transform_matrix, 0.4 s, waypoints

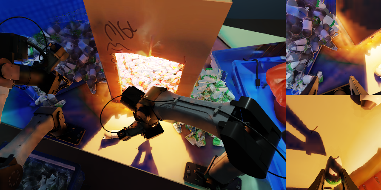R 90 -39 425, -2 2 -100, 74 67 0, 28. L 130 289 575, 54 -19 -82, -33 -94 0, 52. Camera -131 -88 1107, 47 15 -87, 30 -95 0
right matrix: -0.671 0.742 -0.020 0.090 0.741 0.671 0.023 -0.039 0.030 0.001 -1.000 0.425; gripper: 0.028
left matrix: 0.773 -0.334 0.539 0.130 -0.274 -0.943 -0.190 0.289 0.572 -0.001 -0.820 0.575; gripper: 0.052

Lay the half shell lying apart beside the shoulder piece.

right matrix: -0.582 0.809 -0.080 0.071 0.802 0.587 0.109 0.004 0.135 -0.001 -0.991 0.399; gripper: 0.005
left matrix: 0.774 -0.334 0.538 0.131 -0.274 -0.943 -0.191 0.289 0.571 0.000 -0.821 0.575
